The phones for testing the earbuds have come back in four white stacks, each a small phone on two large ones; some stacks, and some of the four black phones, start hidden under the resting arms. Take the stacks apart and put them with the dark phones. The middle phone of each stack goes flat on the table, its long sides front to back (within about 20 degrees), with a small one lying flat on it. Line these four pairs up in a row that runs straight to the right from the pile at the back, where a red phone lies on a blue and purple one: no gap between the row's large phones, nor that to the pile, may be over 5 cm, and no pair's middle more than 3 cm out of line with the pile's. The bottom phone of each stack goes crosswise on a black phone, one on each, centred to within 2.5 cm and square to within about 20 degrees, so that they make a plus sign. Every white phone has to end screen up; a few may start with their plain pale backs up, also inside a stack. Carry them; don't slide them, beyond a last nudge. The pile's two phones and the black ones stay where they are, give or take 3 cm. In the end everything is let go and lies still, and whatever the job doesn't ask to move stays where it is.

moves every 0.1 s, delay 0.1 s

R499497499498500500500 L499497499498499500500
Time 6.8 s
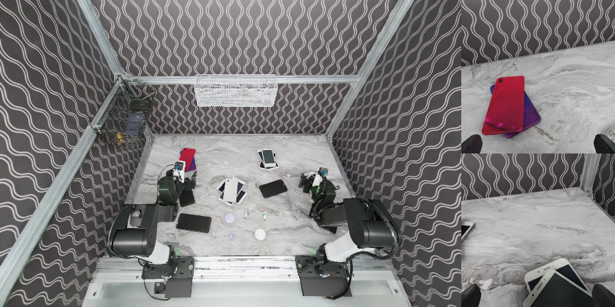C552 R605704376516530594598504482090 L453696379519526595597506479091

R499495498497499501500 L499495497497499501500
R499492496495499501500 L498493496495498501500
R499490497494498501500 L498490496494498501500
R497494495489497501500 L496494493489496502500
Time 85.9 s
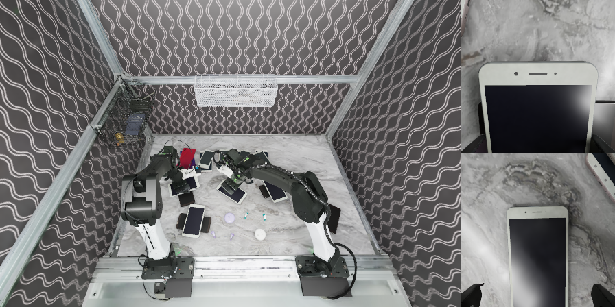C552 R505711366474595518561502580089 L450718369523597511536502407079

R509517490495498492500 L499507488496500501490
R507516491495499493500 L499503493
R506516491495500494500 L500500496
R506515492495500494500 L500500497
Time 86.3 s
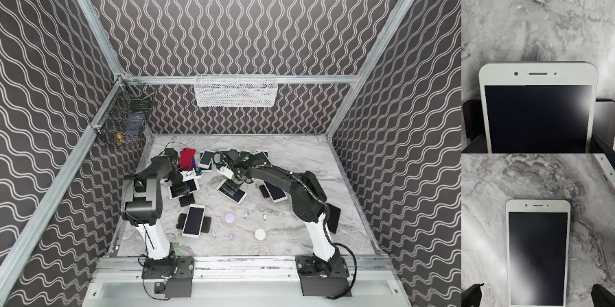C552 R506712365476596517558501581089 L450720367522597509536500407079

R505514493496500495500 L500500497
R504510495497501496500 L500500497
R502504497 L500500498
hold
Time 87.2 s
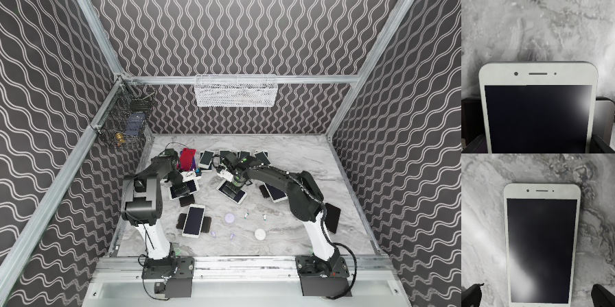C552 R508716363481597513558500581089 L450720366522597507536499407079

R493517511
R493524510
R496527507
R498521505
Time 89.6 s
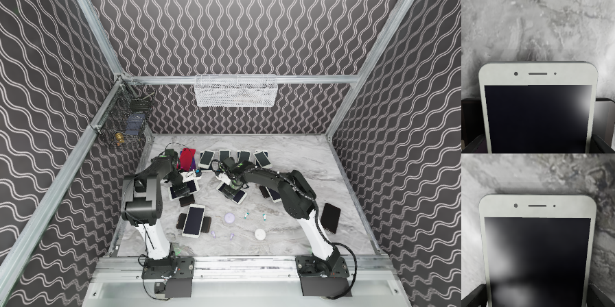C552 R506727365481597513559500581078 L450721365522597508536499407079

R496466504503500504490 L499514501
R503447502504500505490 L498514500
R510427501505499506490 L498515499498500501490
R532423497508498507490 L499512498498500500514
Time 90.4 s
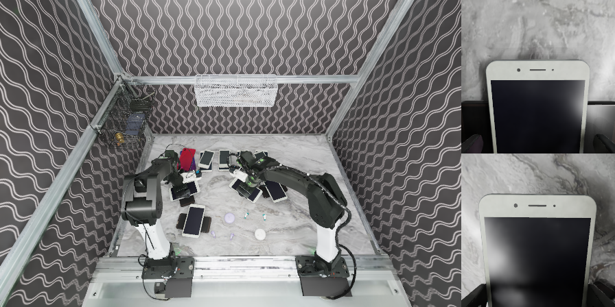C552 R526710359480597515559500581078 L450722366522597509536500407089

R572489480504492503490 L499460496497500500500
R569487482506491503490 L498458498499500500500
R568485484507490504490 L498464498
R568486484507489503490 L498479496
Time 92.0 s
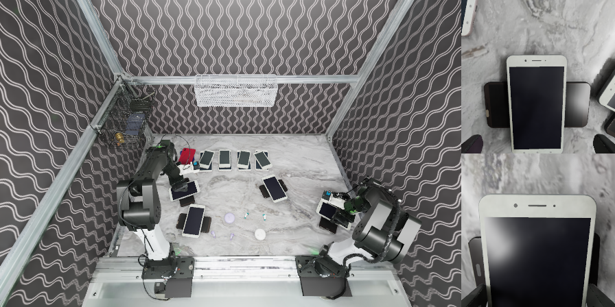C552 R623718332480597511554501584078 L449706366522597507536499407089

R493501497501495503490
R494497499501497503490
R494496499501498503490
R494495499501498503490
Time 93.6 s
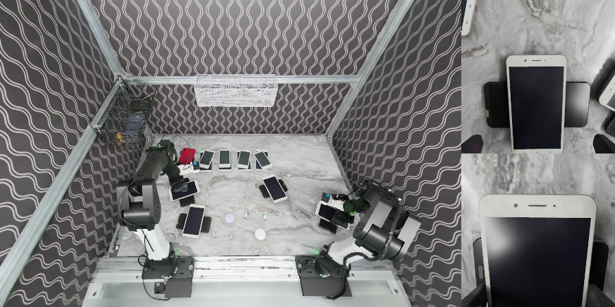C552 R621719331476597511549502587078 L449706366522597507536499407089

hold
R500505501
R500509501
R500513501
R500517500
R499518498
R498517497
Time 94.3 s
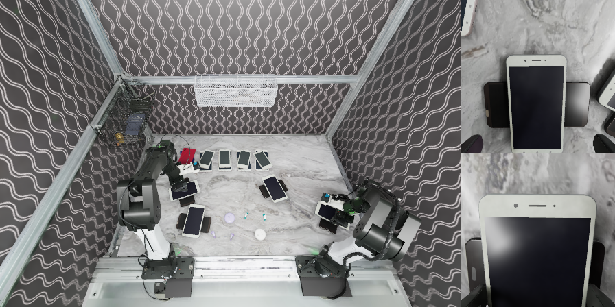C552 R622720332478597512549500587078 L449706366522597507536499407089

R498515498
R498513497
R498511497498500501514
R498508497498500502512
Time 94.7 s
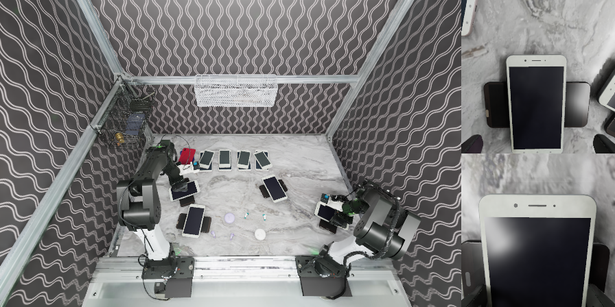C552 R622722332478597512549500587079 L449706366522597507536499407089

R497497496498500501511
R497485496
R495472494497500502500
R495462493496500502500
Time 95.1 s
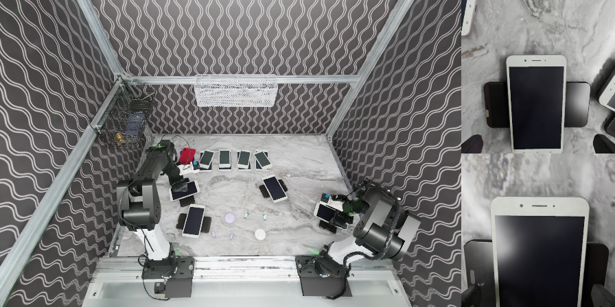C552 R622719332478597513549500587089 L449706366522597507536499407089

R495464493496500503500
R495470493496500503500
R495482493496500503500
R495491493496500502500
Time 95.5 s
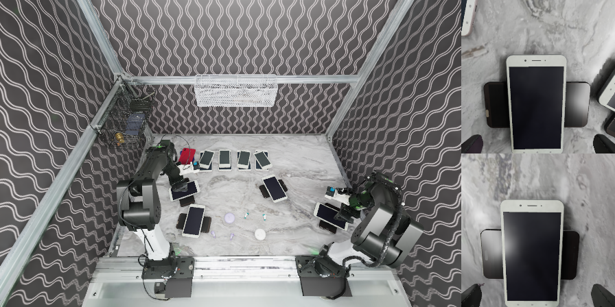C552 R623706333478597514549498587089 L449706366522597507536499407089

R496498493496500502500
R497501495497500502500
R499502497
R499502498
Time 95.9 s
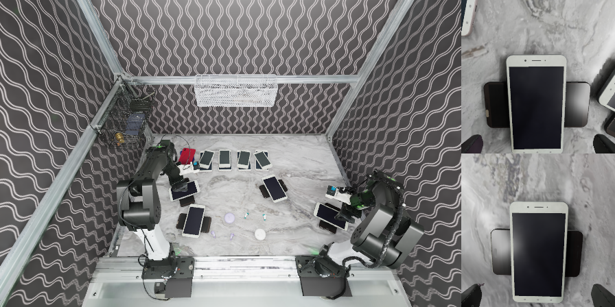C552 R622704332477597512549501587089 L449706366522597507536499407089

R500503498
R500503498
R500503499
R500503499
R500502499
R500502499
R500502499
R500502499
hold
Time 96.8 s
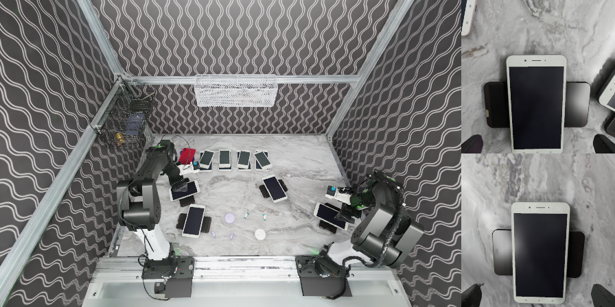C552 R622705332476596511549502587089 L449706366522597507536499407089

hold
hold
hold
hold
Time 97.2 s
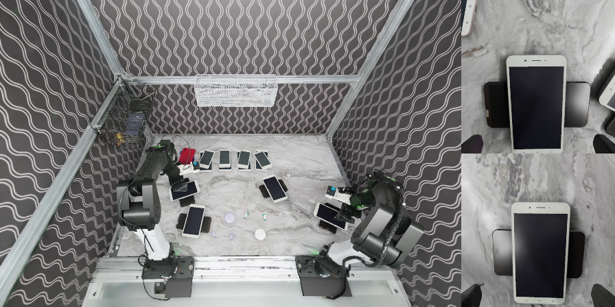C552 R622705332476596511549502587089 L449706366522597507536499407089

hold
hold
hold
hold
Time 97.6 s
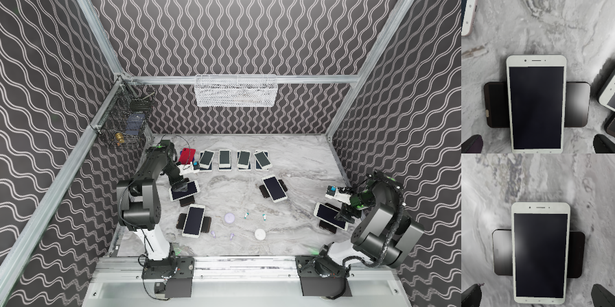C552 R622705332476596511549502587089 L449706366522597507536499407089

hold
hold
hold
hold
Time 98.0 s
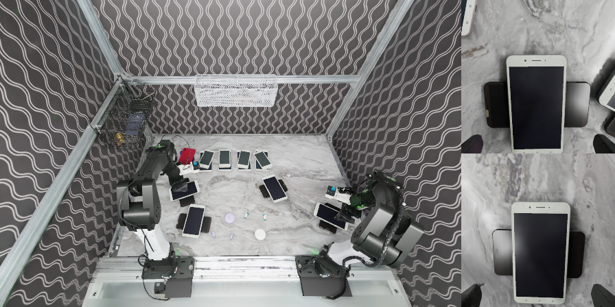C552 R622705332476596511549502587089 L449706366522597507536499407089

done
